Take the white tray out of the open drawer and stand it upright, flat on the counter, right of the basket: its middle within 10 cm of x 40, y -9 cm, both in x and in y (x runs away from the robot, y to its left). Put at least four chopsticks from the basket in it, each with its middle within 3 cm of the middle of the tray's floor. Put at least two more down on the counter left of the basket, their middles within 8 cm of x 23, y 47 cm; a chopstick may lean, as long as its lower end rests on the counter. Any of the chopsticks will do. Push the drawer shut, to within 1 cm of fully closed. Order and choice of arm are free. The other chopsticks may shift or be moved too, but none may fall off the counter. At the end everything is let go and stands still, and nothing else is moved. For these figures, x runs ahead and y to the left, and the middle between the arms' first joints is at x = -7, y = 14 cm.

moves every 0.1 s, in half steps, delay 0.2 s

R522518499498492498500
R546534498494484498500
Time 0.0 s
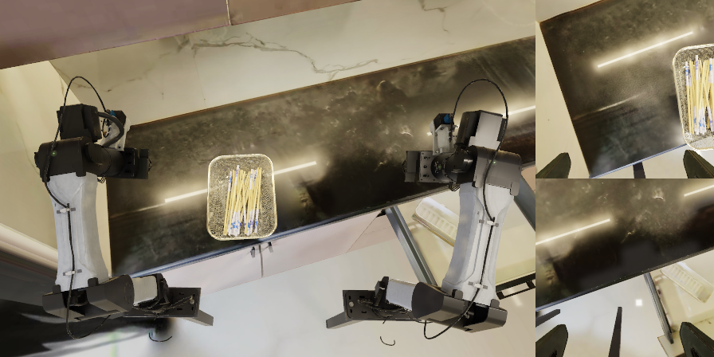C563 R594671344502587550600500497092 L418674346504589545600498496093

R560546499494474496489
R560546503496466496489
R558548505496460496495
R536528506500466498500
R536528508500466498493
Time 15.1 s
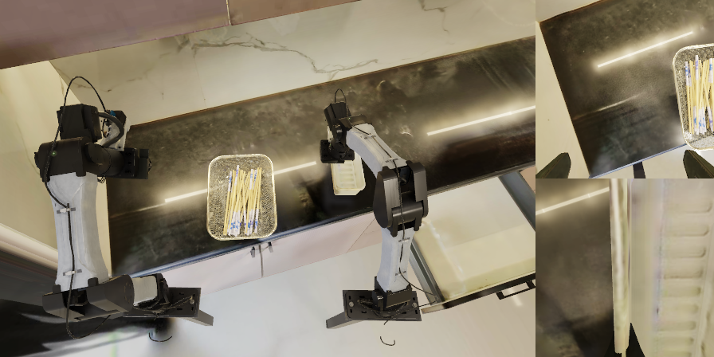C563 R553733385498598521600502501004 L418675346504589545600498496092

R498560496492504494496
R499558490492504494496
R499556488490504495540
R501552486490504495540
R501550486490502495532
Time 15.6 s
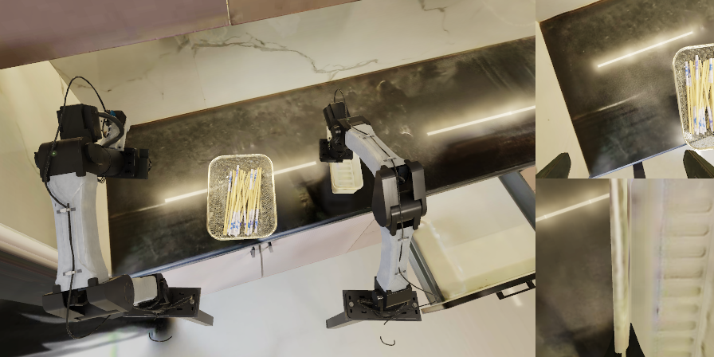C563 R552735387497597523600503501019 L418675346504589545600498496092

R501550486490502495510
R501552484490502495505
R501546484490502495500
R501528490494502496500
R502510498
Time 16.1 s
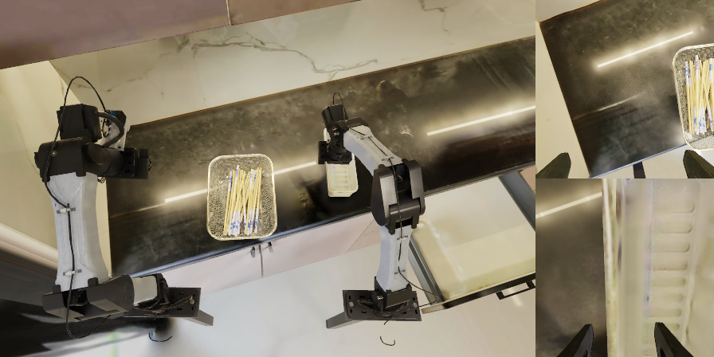C563 R552739386499598520600501500051 L418675346504589545600498496092

hold
hold
hold
hold
R502466500
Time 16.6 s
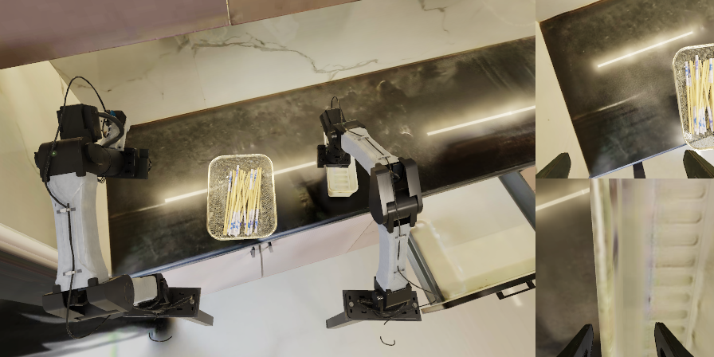C563 R553742385500598518600500499051 L418675346504589545600498496092

R504436500
R504388506
R503344524512500503500
R475342521518502507500
R447354511523502509500
R426404496521502511500
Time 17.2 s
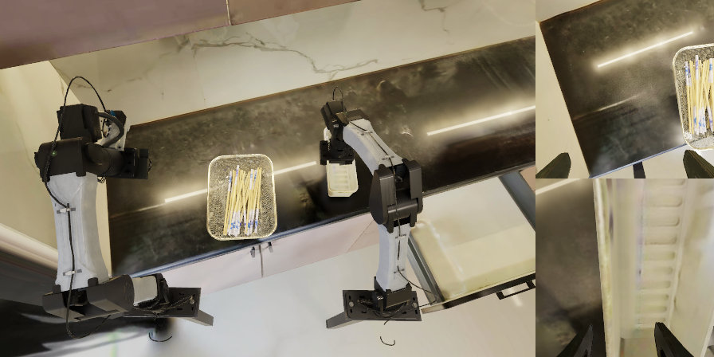C563 R553730382502599511600498499051 L418675346504589545600498496092

R413440489519504511500
R415464485517506511500
R443472487513508509500
R447478481510508507500
R441478481513508509500
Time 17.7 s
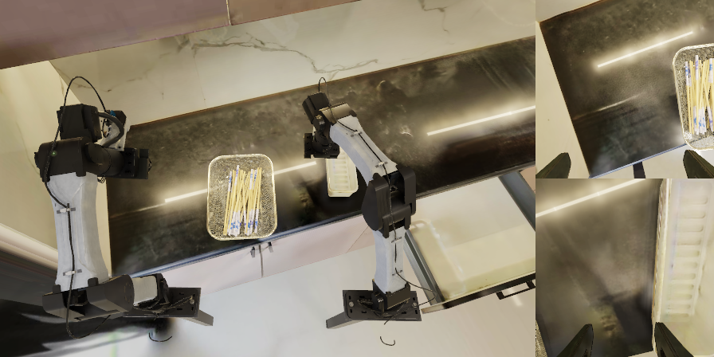C563 R538721381498598518600502500051 L418675346504589545600498496092

R427478476515508509500
R443474479511506509500
R445474481511508509500
R441478483513508509500
R431484482513510509500
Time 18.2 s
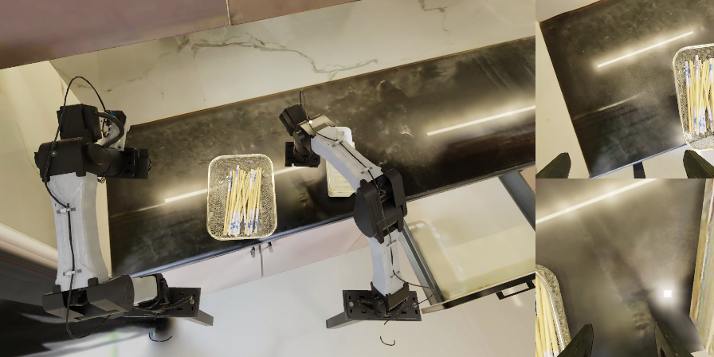C563 R524724376496598522600505498051 L418675346504589545600498496092

R445482481508506508500
R445488483508506508500
R439494485508508508500
R435502484508508506500
R443506483506506504500
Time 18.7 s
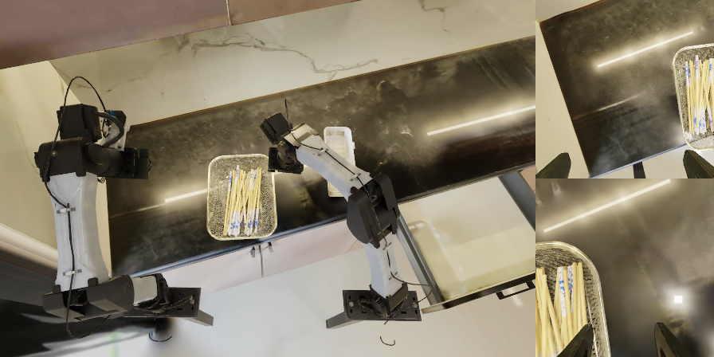C563 R511724373492596527599510496051 L418675346504589545600498496092

R449508491504506504500
R458504498504508504500
R458498502506508506500
R458492504508506506500
R462488506508504506500
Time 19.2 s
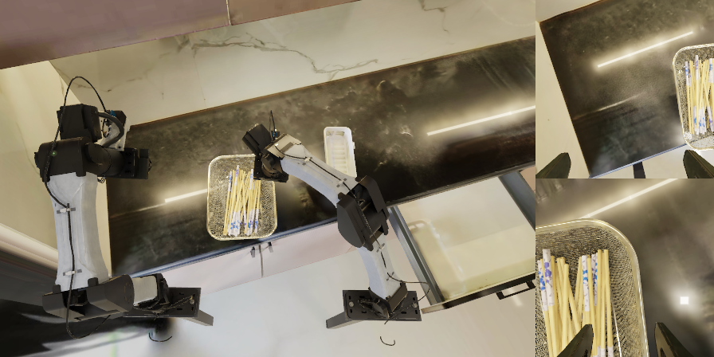C563 R501728368491595529599511494051 L418675346504589545600498496092

R468486510508504506500
R472488510506502506500
R474488509506502506500
R474488507506502504500
R472488508506502504500
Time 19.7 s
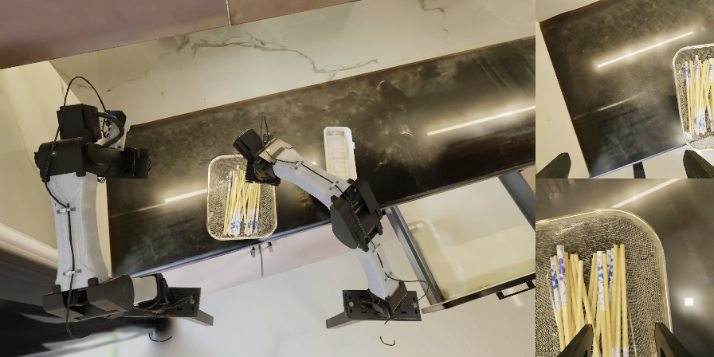C563 R496729366491595531599512493051 L418675346504589545600498496092

R476486509506502504500
R484486509506502504500
R491484511504502504500
R493486510
R491486511
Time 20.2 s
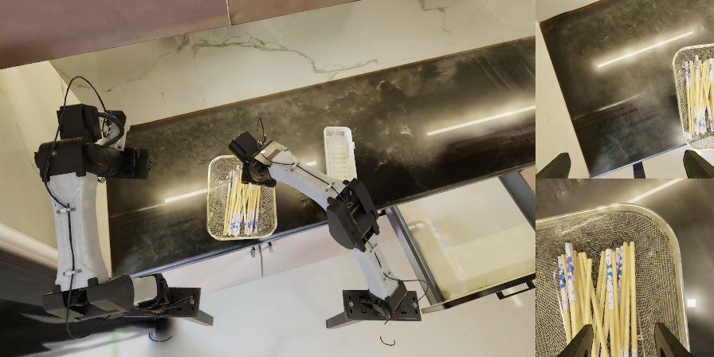C563 R493729366490594532599513492051 L418675346504589545600498496092

R493486510
R492488508
R496494506
R498496504
R502500500
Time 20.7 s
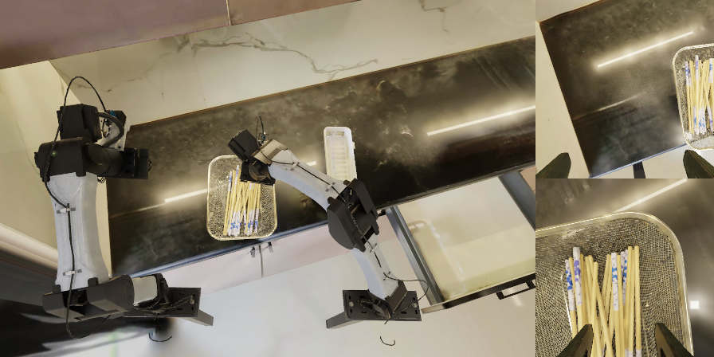C563 R492727367489594533599515492051 L418675346504589545600498496092

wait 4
R498516502
R496530504
R496548504
R500560500
R506564494496500494500
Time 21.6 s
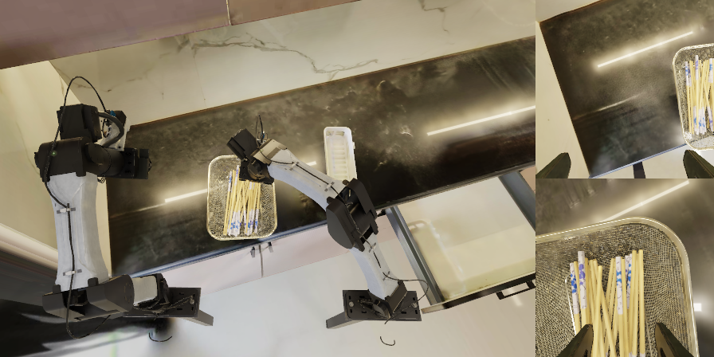C563 R490728368487593535598516492051 L418675346504589545600498496092

R506552494496500494500
R506542494
R506536494
R506538494
R506538492
